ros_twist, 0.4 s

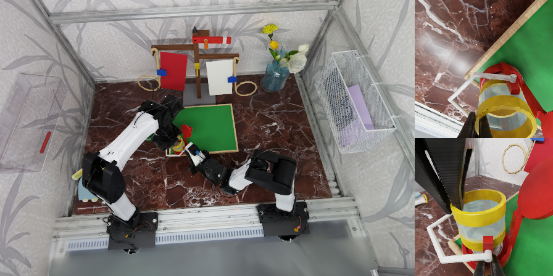R 255 73 111, 74 65 -16, 66 -75 1, 8. L 267 131 156, 0 -6 -100, 67 -74 4, 6. Camera -135 4 987, 45 -2 -89, -7 -100 -1

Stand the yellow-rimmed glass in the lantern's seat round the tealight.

right_twist: {linear: {x: 0.000, y: 0.000, z: 0.000}, angular: {x: 0.00, y: 0.00, z: 0.00}}
right_gripper: {position: 0.000}
left_twist: {linear: {x: -0.001, y: -0.001, z: -0.027}, angular: {x: 0.00, y: -0.01, z: 0.00}}
left_gripper: {position: 0.000}
